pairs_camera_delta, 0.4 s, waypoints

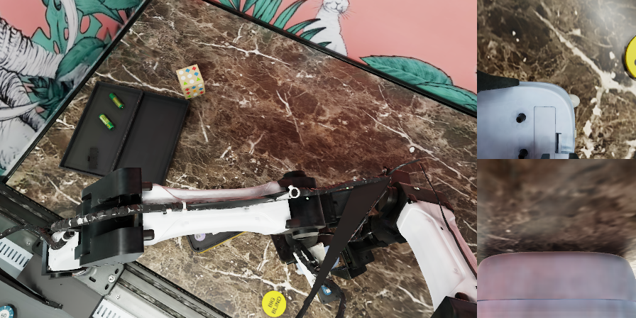R 177 190 690, -56 43 70, 30 90 -32, 88. L 129 190 648, 19 61 77, -94 34 -4, 13. Camera 753, 0 -33 -94

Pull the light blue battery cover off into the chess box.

R: rotation rx=+0.1 ry=+0.0 rz=+0.0 grip=-41 | L: position x=+2 y=+12 z=+25 rotation rx=+0.0 ry=-0.2 rz=+0.9 grip=-1
